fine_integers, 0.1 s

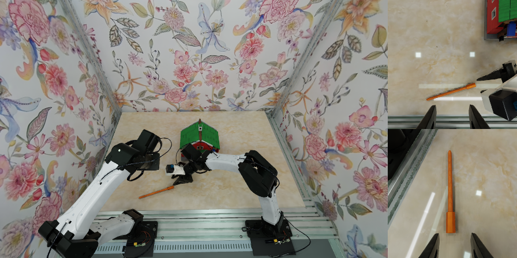R 210 135 64, -25 71 -66, 96 28 -7, 35. L 221 224 232, 42 0 -91, 0 -100 0, 34. Camera -130 47 872, 65 -2 -76, -1 -100 1
21033,13507,6371,-14500,-18665,-5806,3453,22055,22443,23169,30634,-6,6819,3443

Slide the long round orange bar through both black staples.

20349,13445,6051,-14341,-18587,-5534,3570,22061,22439,23145,30640,-8,6809,3538
